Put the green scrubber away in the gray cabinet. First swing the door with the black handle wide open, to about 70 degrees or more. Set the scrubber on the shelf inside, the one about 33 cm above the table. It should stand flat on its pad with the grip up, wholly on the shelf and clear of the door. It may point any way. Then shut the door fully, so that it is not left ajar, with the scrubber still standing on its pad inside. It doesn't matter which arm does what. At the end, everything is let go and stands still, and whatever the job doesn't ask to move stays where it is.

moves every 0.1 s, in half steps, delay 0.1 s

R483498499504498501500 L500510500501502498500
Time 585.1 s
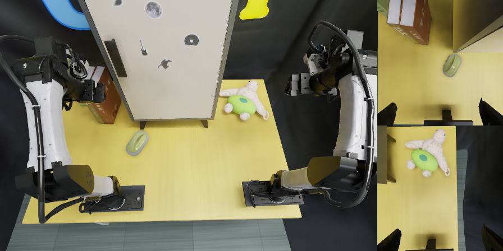C559 R595637367501588547600498501092 L417637360499590543600500502092

R466496499509498502500 L501520498503504500500
R421488497518496503500 L503544500508510499500
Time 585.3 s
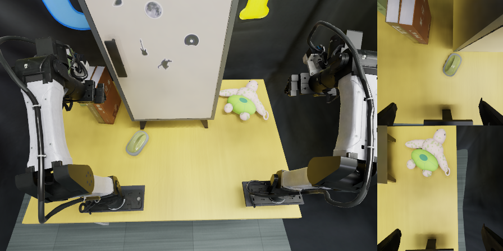C559 R594637368501588547600498502092 L416639360499591542600500502092

R386476493529496505500 L508556496514514498500
R365470489534498508495 L512568491515520497494
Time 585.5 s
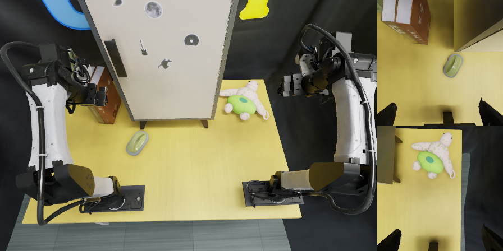C559 R582636368496584553600499509092 L416646361500590544600501500092

R364472486535504510495 L515574491516522495494
R368476492534510511495 L516580492516524495494
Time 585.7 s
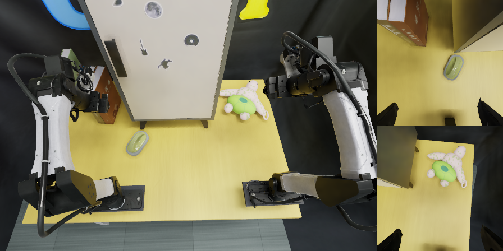C559 R568633367490578562599500516088 L416654360502588547600500495087

R372480495534514511500 L518580493518526493500
R377478499534516511500 L518580493518528493495
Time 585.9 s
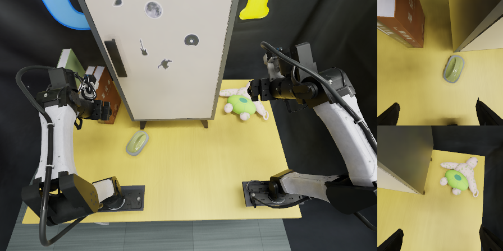C559 R553632366485572568598502520086 L417662360505586550600500491084

R380476501537516511500 L519578495518528493500
R380478506538516509494 L521578496518528493495
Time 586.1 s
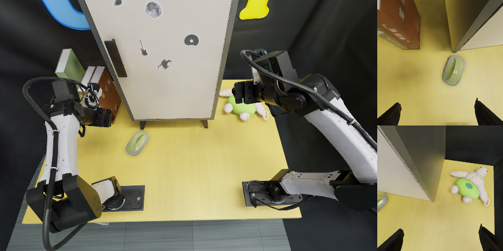C559 R540629365481564574597504522086 L417670359509585553599499485081

R378482507538514506494 L520578497518528493500
R377480506538512506495 L520578497518528493500
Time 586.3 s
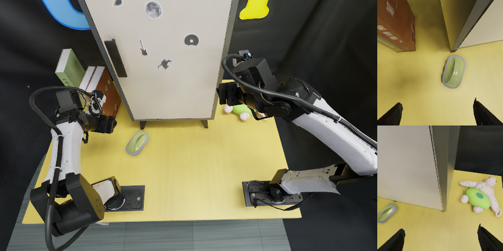C559 R530628365478558579597505523082 L417677359512583555598499481078

R377478506539510505500 L522578497518528493500
R374476504539508505500 L522578497518528493494
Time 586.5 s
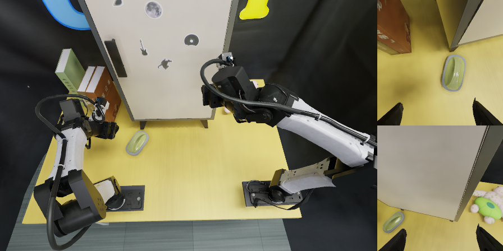C559 R517627365476549584597505525079 L418684359515581557597499476078

R372472503540506503500 L522582497516528492494
R370464501540504503495 L521584496515528491494
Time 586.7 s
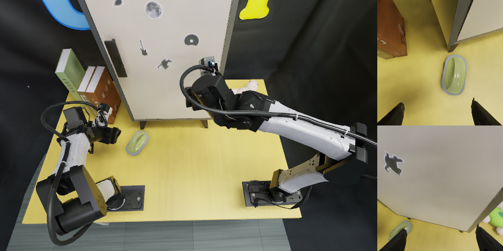C559 R504627364474540588596506526079 L418692359519578560595500470073

R369456500542500502495 L521582496515528491500
R369454500543500500495 L521566496513526493500
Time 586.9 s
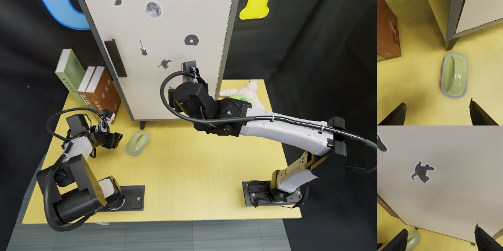C559 R491626364471529591596507528075 L419700359523576561594500465070

R366460498541498496500 L522554494513524493500
R365466495539498492500 L518532499512518494500
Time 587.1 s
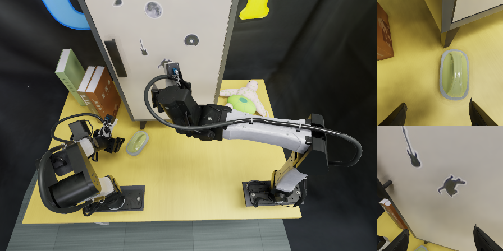C559 R479622365468517593595509530072 L419707358527574562592500460069

R366470493537498491500 L516520499509514495500
R385474492533498490495 L513504503508510496500
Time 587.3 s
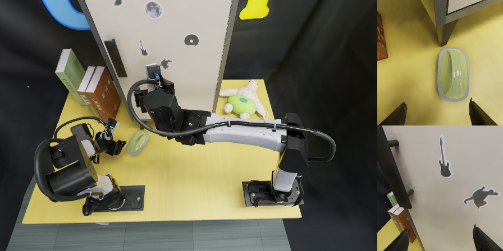C559 R463620364466504594594507533072 L420711357530573562590500456069

R402478493530498488495 L509496505506508495500
R431480495523500490500 L506492505506506495500
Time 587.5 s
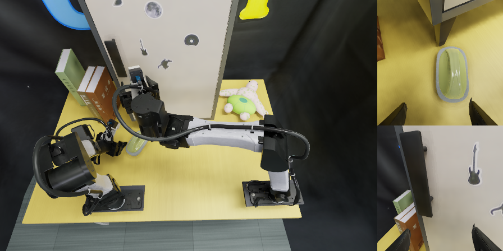C559 R456619364465499594594505535069 L421711357531573562589500455069

R454480495516500492500 L506492505505504496500
R475482493509500495500 L505490506505504496500
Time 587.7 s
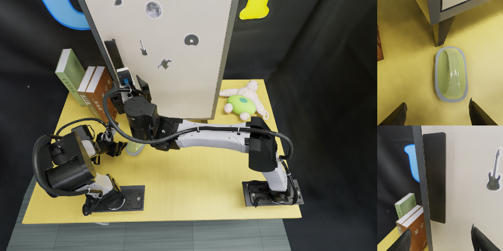C559 R450619364465494593594500535068 L421711357532572561589500455069

R488480493506500499500 L504490505505502496500
R493482492 L504490505505502496500
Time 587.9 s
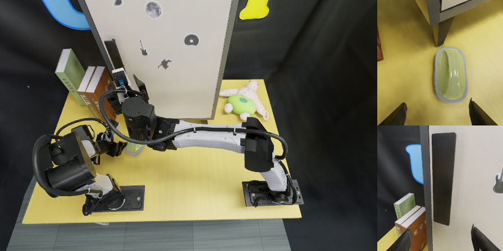C559 R449619364465493593594497535068 L421711357533572562589499454069

R493486492 L501492506
R493486492 L499494504
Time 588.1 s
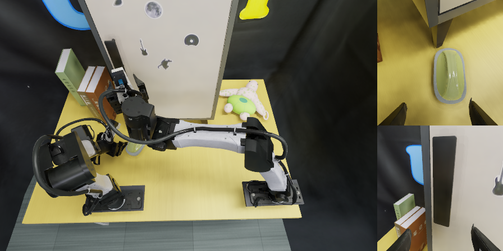C559 R449618364465493593594497535068 L422711357533571562589499454069

R492488494 L499496504
R494490495 L498496503
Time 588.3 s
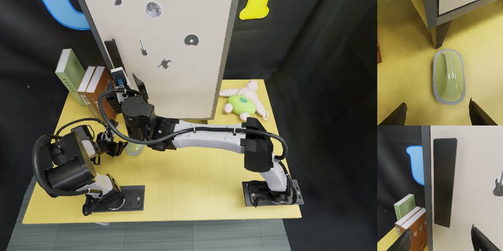C559 R448617364465492593594497535068 L422711358534571562589498454069

R497496498 L498498503
hold
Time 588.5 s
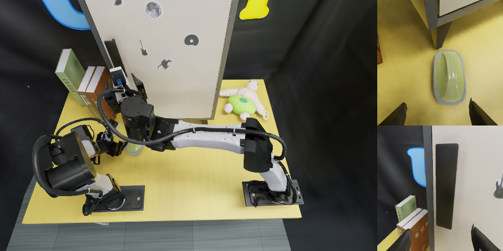C559 R448617363464492593593498535068 L422710358534570562589499454069

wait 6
R498502509
R495502519
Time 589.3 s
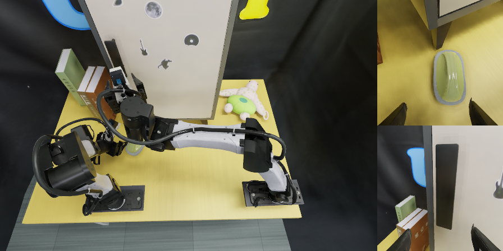C559 R448617363465492593594498535068 L422710358534570563589499454069

R494504538
R491504554
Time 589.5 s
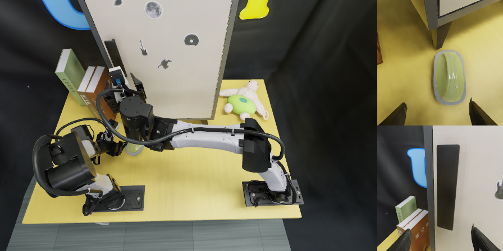C559 R447616364465491593594499535068 L422710358534570563589499454069

R493508568500500497495
R489508570500498497495
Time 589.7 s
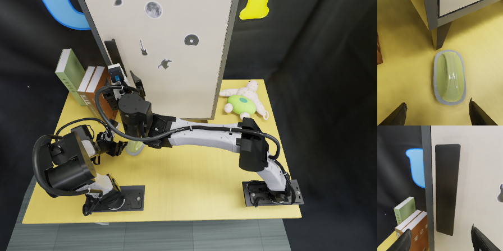C559 R446616367466491594594498534066 L422710358534570563589499454069

R489506557
R487506546500494500500
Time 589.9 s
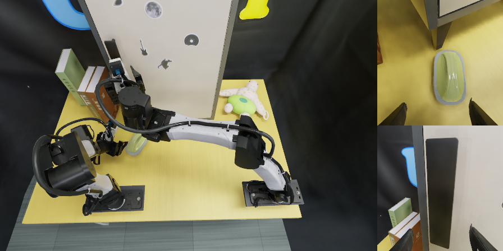C559 R446617373467491594595497533063 L422710358534570563589499454069

R490504533499494502500
R492504524499494502500
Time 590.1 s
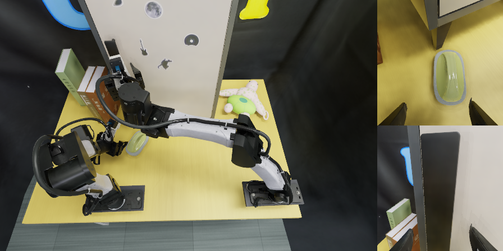C559 R445617376467491594594497533063 L422710358534570563589499454069

R495504516
R497504513
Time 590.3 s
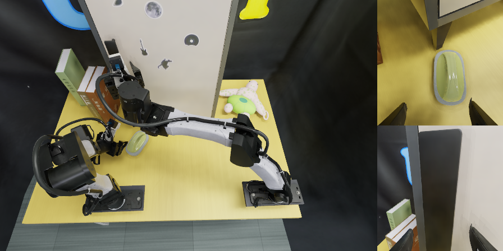C559 R445617377467491594594498533063 L422710358534570563589499454069

R499506512
R499506512
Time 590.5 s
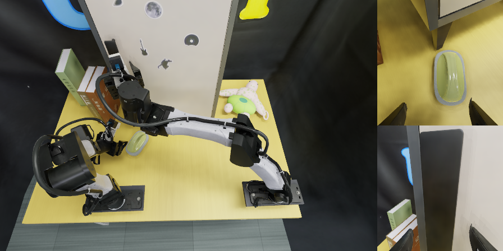C559 R445617377466491594594498534063 L422710358534570563589499454069

R499506512
R500506510
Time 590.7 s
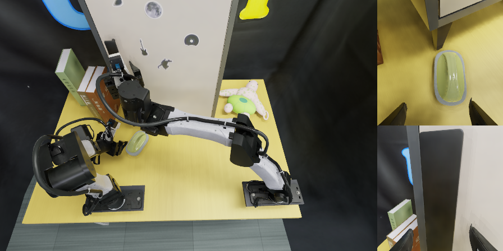C559 R445617377466491593594498534063 L422710358534570563589499454069

R500504507
R498502503
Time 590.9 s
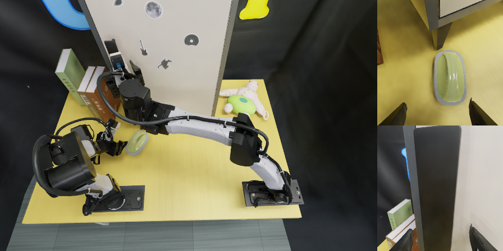C559 R445617378465491593594498535063 L422710358534570563589499454069

hold
hold
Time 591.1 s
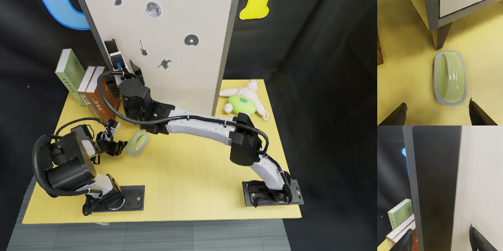C559 R444618379465492593594498535063 L422710358534570563589499454069

hold
hold
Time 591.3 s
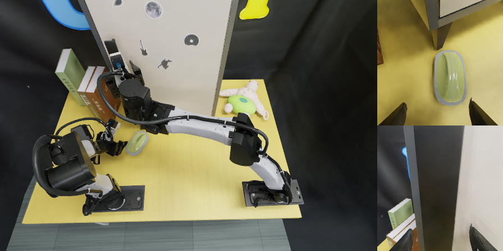C559 R444618379465492593594498535063 L422710358534570563589499454069

hold
hold
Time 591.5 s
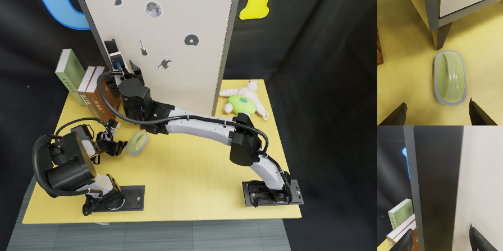C559 R444617379465492593594498535063 L422710358534570563589499454069

R500502500501500498460
R500502500501500498460
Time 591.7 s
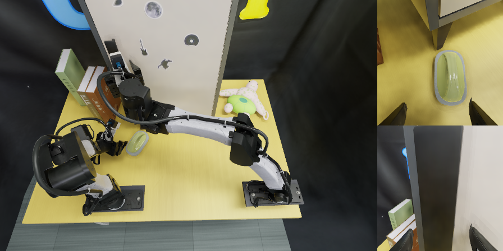C559 R444617379465492593594498535052 L422710358534570563589499454069

R500502500500500497460
R506502502500504497471
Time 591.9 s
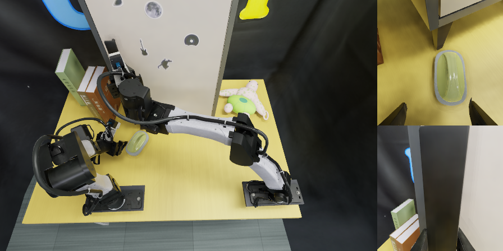C559 R443617378463491592593499537031 L422710358534570563589499454069

R506500502500504497471
R506502502500504497471
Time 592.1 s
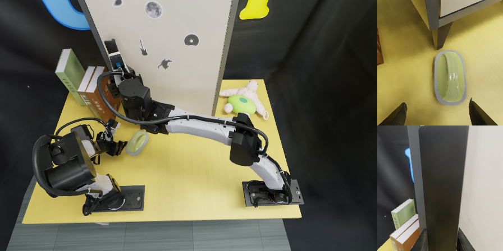C559 R443617378463491592593499537031 L422710358534570563589499454069

R507500490500500497490
R509502479500496497490
R515502444500484497490
R525502415500472497490
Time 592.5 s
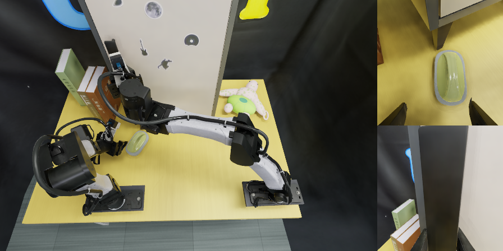C559 R444617376459490591591500541030 L422710358534570563589499454069

R538502385499464494490
R547502373499458494490
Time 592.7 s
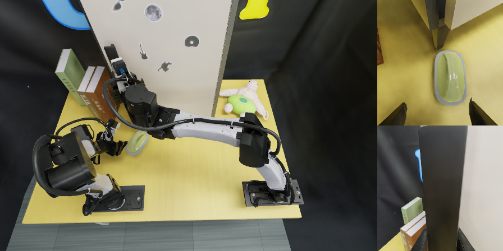C559 R445617368450491586586500550030 L422710358534570563589499454069

R560502369498454496490
R570500370501454496490
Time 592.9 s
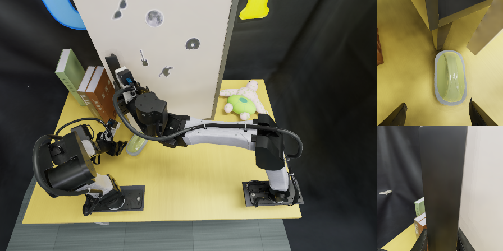C559 R448617359441491580581500559030 L422710358534570563589499454069

R582500374501454496490
R590500380502454497490
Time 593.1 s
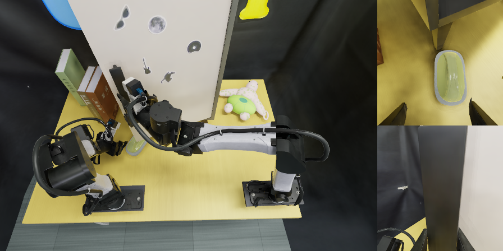C559 R452617348430492571571500570030 L422710358534570563589499454069

R601498386501454498490
R607498393501454498490
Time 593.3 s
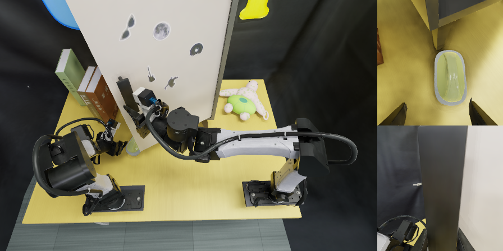C559 R459618338420492560560500580030 L422710358534570563589499454069

R616496402501454498490
R623496408503454500490
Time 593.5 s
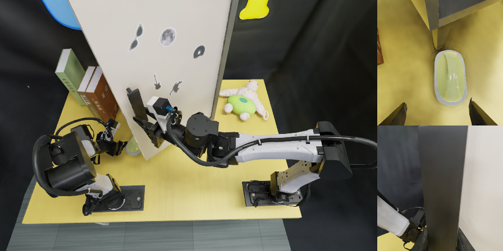C559 R466618329412493548548500588030 L422710358534570563589499454069

R630494416502454501490
R632494423502452504490
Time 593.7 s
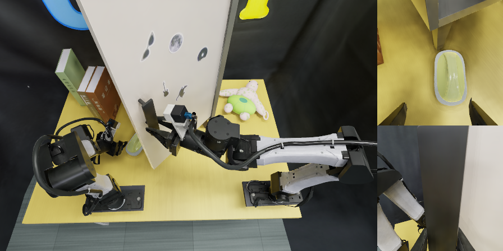C559 R476618321406494535535500594031 L422710358534570563589499454069

R636494435502452504490
R637494444501454506490
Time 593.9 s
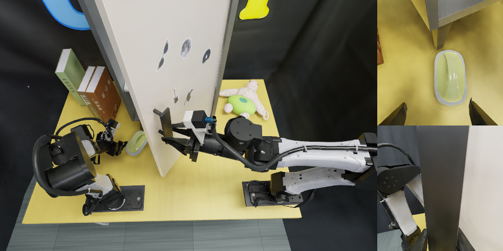C559 R489618313402495517517500599031 L422710358534570563589499454069

R627492456501458506490
R617492466500462507490
